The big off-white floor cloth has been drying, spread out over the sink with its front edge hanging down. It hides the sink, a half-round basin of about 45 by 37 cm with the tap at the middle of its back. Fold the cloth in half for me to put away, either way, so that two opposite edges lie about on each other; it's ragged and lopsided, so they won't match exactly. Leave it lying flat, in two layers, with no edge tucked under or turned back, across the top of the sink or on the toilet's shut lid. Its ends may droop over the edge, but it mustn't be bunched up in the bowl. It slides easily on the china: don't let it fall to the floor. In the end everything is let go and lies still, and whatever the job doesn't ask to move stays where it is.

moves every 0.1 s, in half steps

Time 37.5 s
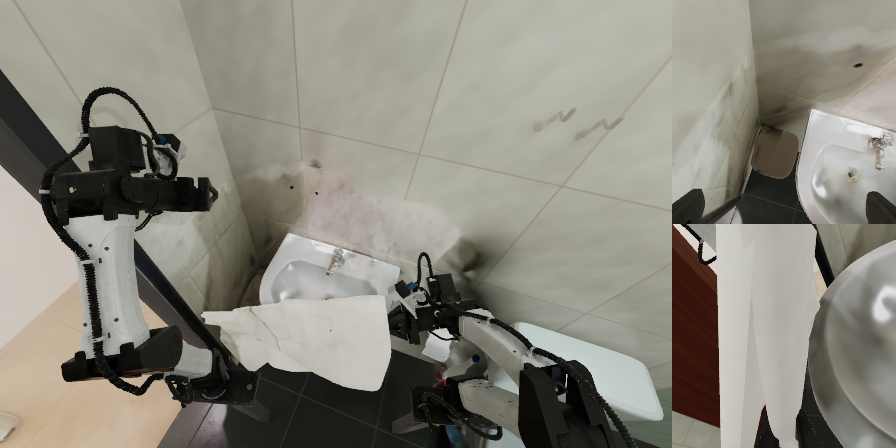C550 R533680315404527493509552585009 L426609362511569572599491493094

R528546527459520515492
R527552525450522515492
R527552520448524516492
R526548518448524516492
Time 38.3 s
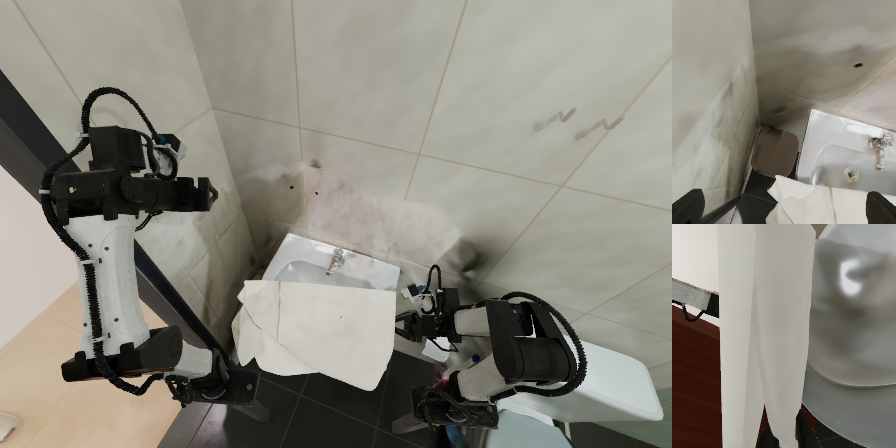C550 R540696322402516508518583552009 L426609362511569572599491493094

R520542510443526511492
R522544514443526510492
R517532512458520504492
R517532512460518504492
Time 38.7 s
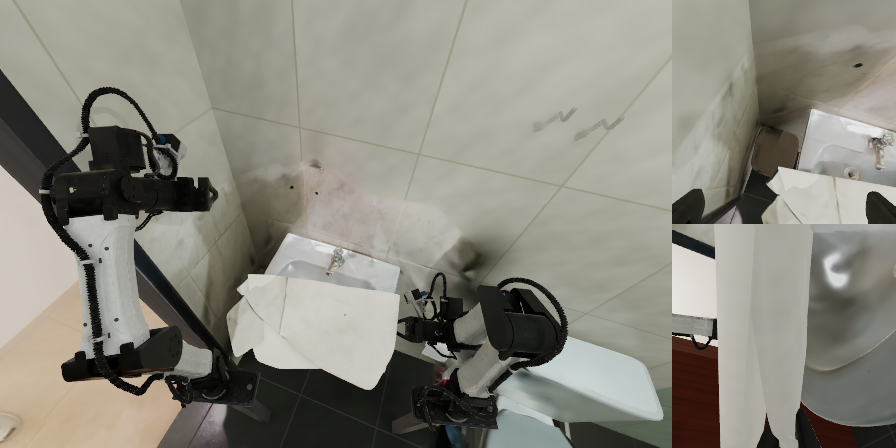C550 R542700323402513515517593532009 L426609362511569572599491493094

R515532508461518503492
R517540503457520503492
R513534500465516501492
R512530503469514499492
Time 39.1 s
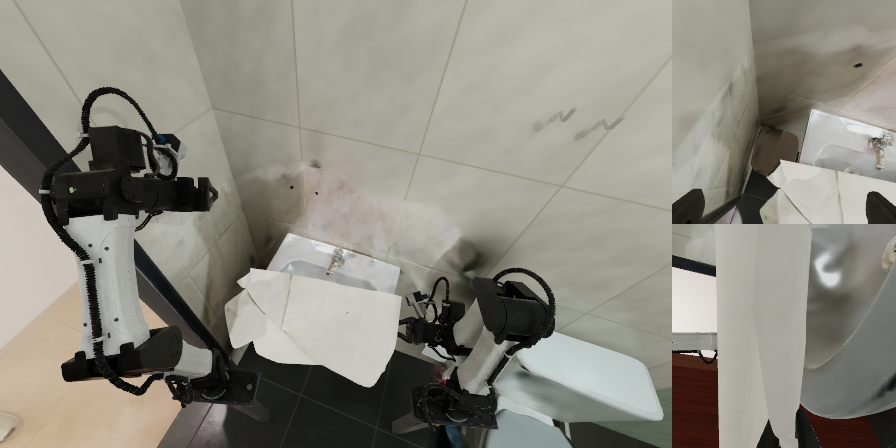C550 R544703324402512518516597520009 L426609362511569572599491493094

R513530505471514498492
R513536500466516498492
R513542498462518500492
R513542498464518499492
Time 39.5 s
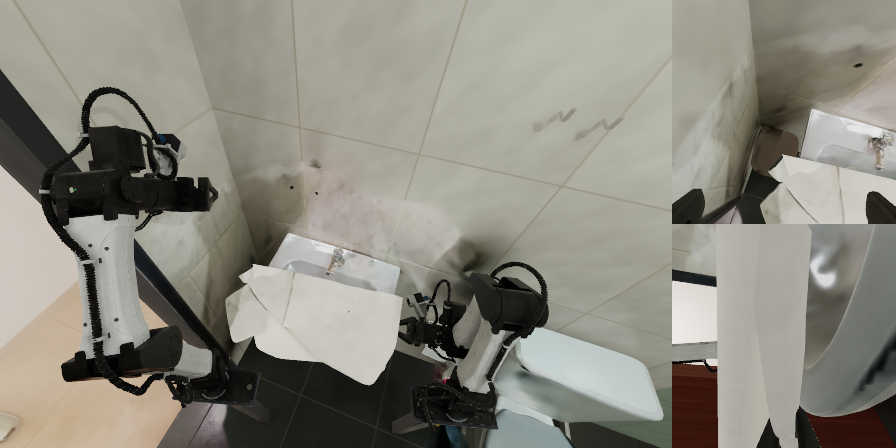C550 R545705324403512521514598510009 L426609362511569572599491493094

R512534501471516496492
R512524506480512494492
R511524504483510492492
R510524502481510493492
